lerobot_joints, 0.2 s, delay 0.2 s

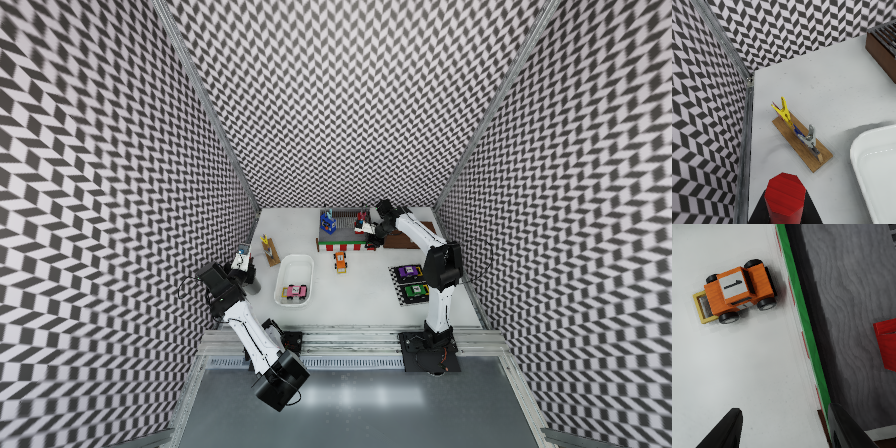R joints 19 117 104 -62 -25 -54, 399 -84 137, 7 47 -88, 98 -21 -4, 52. L joints 46 42 42 -33 39 42, 244 407 241, 90 3 -44, -11 -95 -29, 14. Camera -112 59 896, 63 1 -77, 0 -100 -1
{"right_j1.pos": 19.5, "right_j2.pos": 117.1, "right_j3.pos": 103.7, "right_j4.pos": -61.5, "right_j5.pos": -25.0, "right_j6.pos": -54.4, "right_grip.pos": 49, "left_j1.pos": 45.9, "left_j2.pos": 42.4, "left_j3.pos": 41.9, "left_j4.pos": -33.4, "left_j5.pos": 38.7, "left_j6.pos": 41.8, "left_grip.pos": 13}

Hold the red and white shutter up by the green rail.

{"right_j1.pos": 15.1, "right_j2.pos": 100.7, "right_j3.pos": 88.7, "right_j4.pos": -55.1, "right_j5.pos": -22.6, "right_j6.pos": -44.2, "right_grip.pos": 50, "left_j1.pos": 47.0, "left_j2.pos": 42.0, "left_j3.pos": 36.1, "left_j4.pos": -28.2, "left_j5.pos": 39.6, "left_j6.pos": 44.2, "left_grip.pos": 0}
